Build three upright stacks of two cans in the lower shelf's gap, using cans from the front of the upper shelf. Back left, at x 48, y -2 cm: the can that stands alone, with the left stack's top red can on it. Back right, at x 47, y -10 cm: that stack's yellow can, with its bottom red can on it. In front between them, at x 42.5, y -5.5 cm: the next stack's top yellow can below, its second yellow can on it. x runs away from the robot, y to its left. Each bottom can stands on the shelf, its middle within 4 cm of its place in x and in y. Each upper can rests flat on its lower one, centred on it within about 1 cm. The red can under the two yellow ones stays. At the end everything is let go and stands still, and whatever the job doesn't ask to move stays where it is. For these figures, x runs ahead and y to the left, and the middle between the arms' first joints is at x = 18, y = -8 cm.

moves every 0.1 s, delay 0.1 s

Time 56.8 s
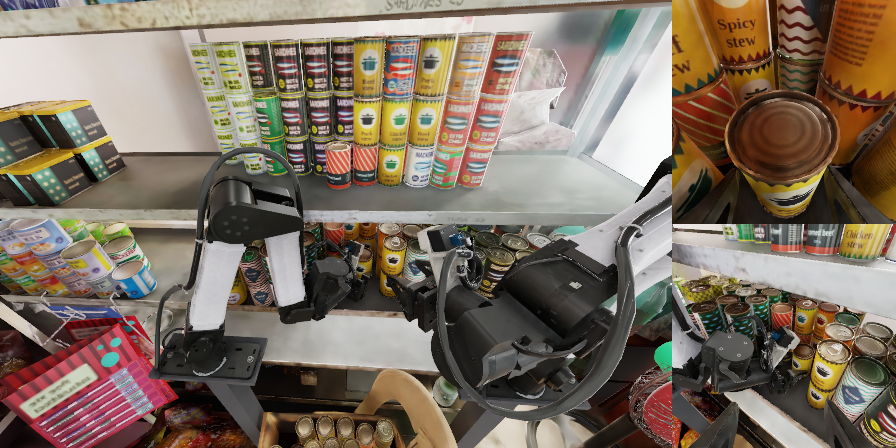C537 R525581328456526586589500545060 L510629373552532579582506443060

L486478474500498496500
L484481470499498497500
L482479464499499497500
L486481477500498495500
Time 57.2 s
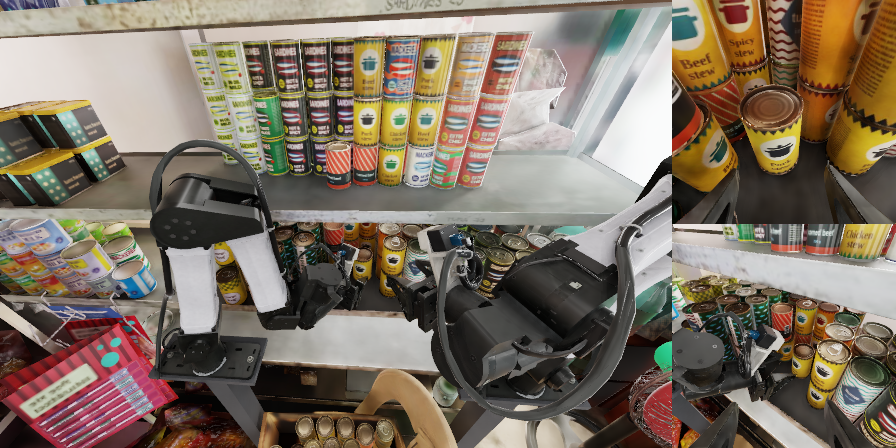C537 R525581328456526586589500545060 L506623363553533578581507442060

L486481477500497495500
L484484471499497498500
L483478464499498496500
L487478476500497493500
